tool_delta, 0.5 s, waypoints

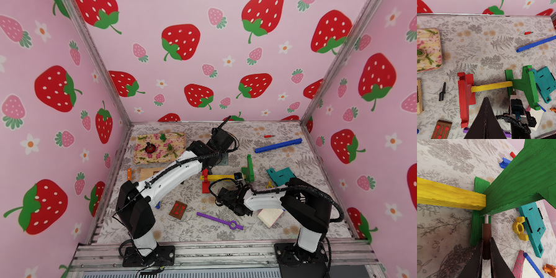R 194 861 372, 38 63 68, 87 -49 -3, 13. L 41 672 445, 18 82 55, 98 -13 -12, 0. Camera 893, 0 78 63, 100 0 0

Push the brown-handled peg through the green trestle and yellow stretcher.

R500500500500500501487 L511577525481485517500
